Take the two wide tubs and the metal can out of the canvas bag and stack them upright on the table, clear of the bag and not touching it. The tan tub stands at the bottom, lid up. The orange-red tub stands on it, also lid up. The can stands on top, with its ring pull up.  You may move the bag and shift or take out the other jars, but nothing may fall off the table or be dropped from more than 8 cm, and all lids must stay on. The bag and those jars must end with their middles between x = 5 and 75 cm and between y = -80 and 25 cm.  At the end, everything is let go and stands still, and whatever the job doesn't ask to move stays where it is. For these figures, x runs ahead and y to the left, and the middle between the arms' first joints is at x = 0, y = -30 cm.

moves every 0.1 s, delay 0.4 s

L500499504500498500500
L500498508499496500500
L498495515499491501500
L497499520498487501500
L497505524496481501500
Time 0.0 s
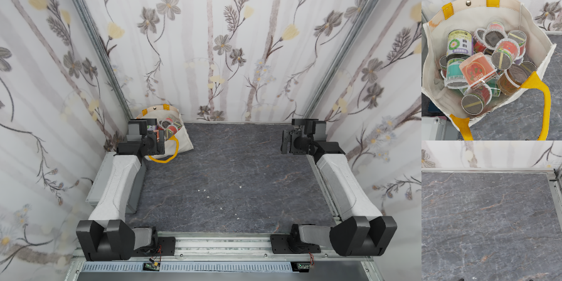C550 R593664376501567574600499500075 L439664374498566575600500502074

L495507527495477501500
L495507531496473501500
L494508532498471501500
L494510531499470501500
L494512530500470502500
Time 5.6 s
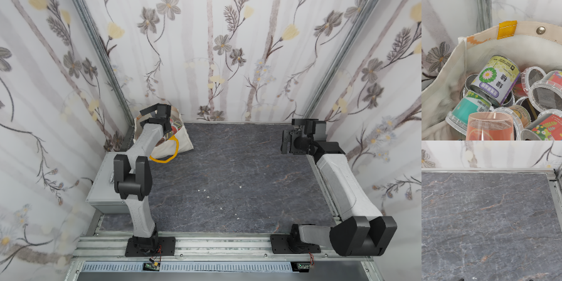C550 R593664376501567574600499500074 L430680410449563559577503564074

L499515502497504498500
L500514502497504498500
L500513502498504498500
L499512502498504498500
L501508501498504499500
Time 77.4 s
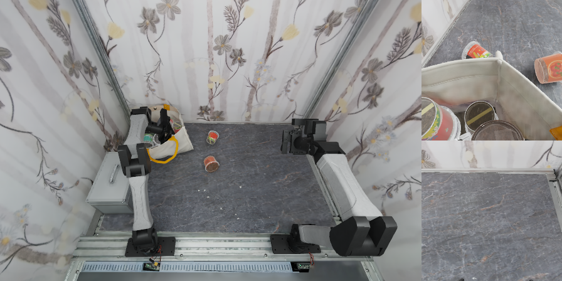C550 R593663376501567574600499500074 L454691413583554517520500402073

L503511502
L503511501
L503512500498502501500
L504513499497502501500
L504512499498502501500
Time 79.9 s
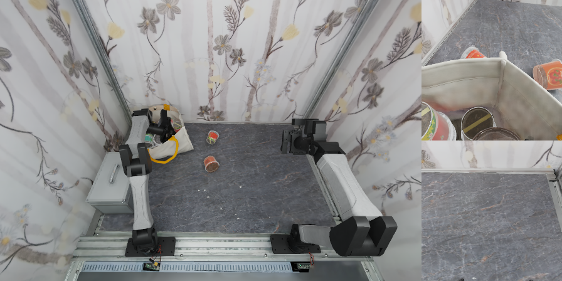C550 R593663376501567574600499500074 L456693413587547516521496402073

L498508498497500502500
L497508499498500502500
L497508499498500502500
L497508499498500502500
L497508499498500502500
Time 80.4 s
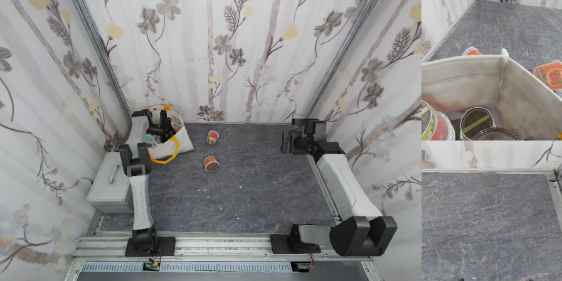C550 R593663376501567574600499500074 L456693413587547516521495402073

L498508499498500502500
L498508499498500502500
L498508499
L498508499
L497508499
L498508499498500502500
L498508499
L498508499
L498508499
L498508499498500502500
L498508499498500502500
L498508499
L498508499
L498508499
L498508498
L498508499
L498508498
L498508499
L498508499
L498508499
L498508499
L494506498
L491505498
L489504498499499502500
L486504498
L486504497
L485504497
L486504498
L487504499
L490503501
L492501501501499501500
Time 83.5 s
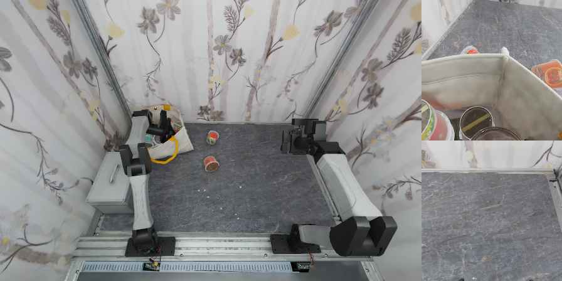C550 R593663376501567574600499500074 L456694412587547515520494402073

L491501501
L491501501
L491501501
L491502501
L491502501
L491502501
L491501501
L491501501
L492502501
L492501501
L492502501
L492501501
L492501501
L492501501
L492502501
L492501501
L492501501
L492501501
L492501501
L492501501
L492501501
L492501501
L492502501
L493501501
L497501501
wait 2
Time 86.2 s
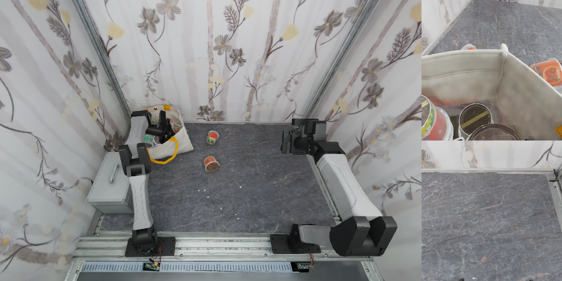C550 R593663376501567574600499500074 L454694411587547515521493402073

hold
L503503501
L505504501501502500500
L506504500
L508504501
L510506501501503500500
L511507500500503500500
L511507500500503500500
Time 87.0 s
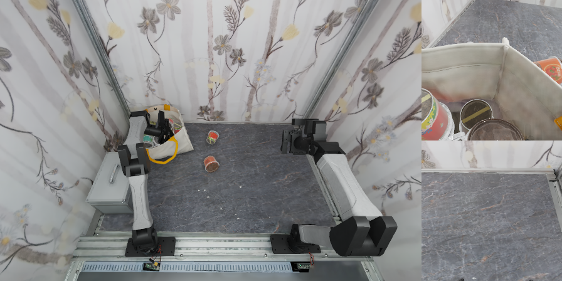C550 R593663376501567574600499500074 L453694411587547515521493402074

L511507500501503500500
L511507500
L510507500
L509506500
L508505500
L508505500
L508505500
L508505500
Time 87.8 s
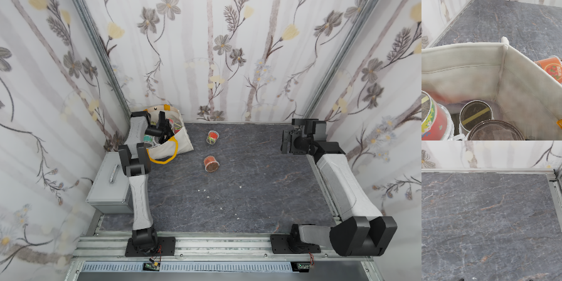C550 R593663376501567574600499500074 L454695411587547515520494402074

L508505500
L508505500
L508505500
L508505500
L508505500
L506504499
L503503499
L503503498
L502502498
L502502498499501500478
L502502498499501500478
L501502499499500501485
L501502499498500501486
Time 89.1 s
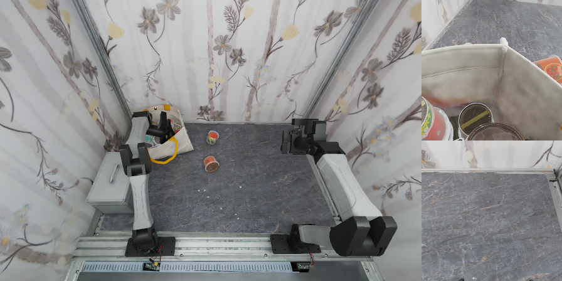C550 R593663376501567574600499500074 L456695412587547514519495402074

L501502499498500500486
L501502499
L501502499
L501502499
L501502499
L501502499
L501502499
L501502499
hold
L498492501502499500490
L496483502505499500490
L495476501508499499490
L494469502511499499490
L493458503515499499490
L493448504520500499490
L491431508525500499490
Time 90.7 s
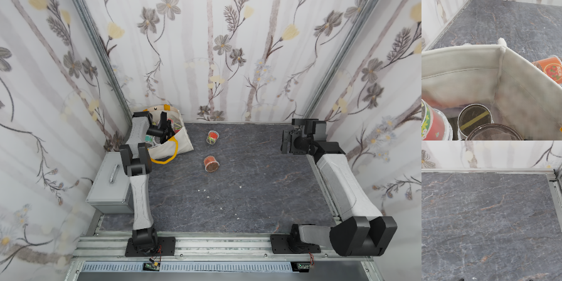C550 R593663376501567574600499500074 L456696411587547514518495402067

L489416512529500499490
L491420510527500499490
L495430507521500498490
L497425505521500496490
L496414506524500496490
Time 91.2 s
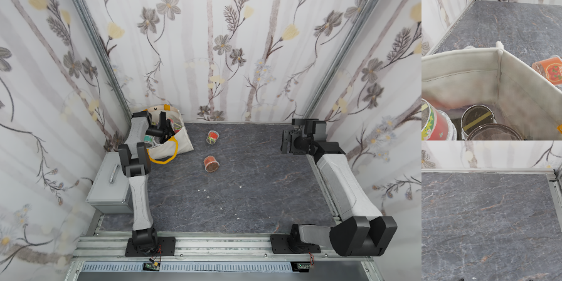C550 R593663376501567574600499500074 L454692413587546518518504402067

L496419504522500496490
L497429500518500495490
L499420496520500494490
L501427495517500494490
L502408495523500493490
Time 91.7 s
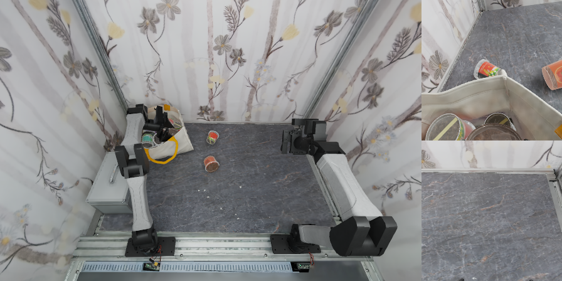C550 R593663376501567574600499500074 L452680418587543525517521404067

L502415494521501494490
L502425491517501494490
L505421487517501492490
L505430487515501493490
L507418482517502491490
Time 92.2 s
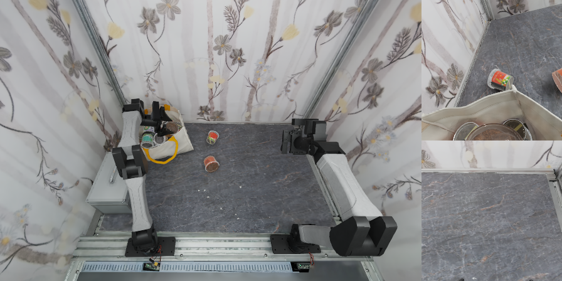C550 R593663376501567574600499500074 L452670420587539530518533407067

L506429481513502491490
L513423477514504490490
L520417473514506490490
L518427474512505491490
L523430469507506490490
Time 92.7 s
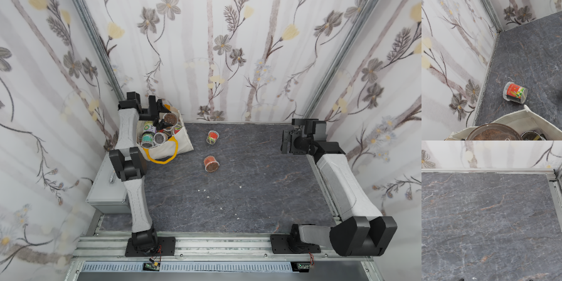C550 R593663376501567574600499500074 L453657421588531535518546413067

L532433462502507490490
L529443464500507491490
L534449461495506492490
L536452457491504492490
L530452461494503493490
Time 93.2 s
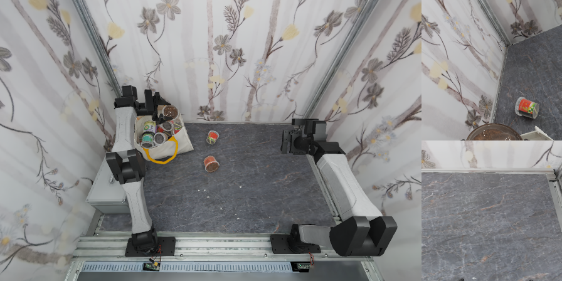C550 R593663376501567574600499500074 L456646419591524535520549415067

L533454457492504494490
L534461457489504494490
L526467464491503495490
L529472463492502496490
L530476460492502496490
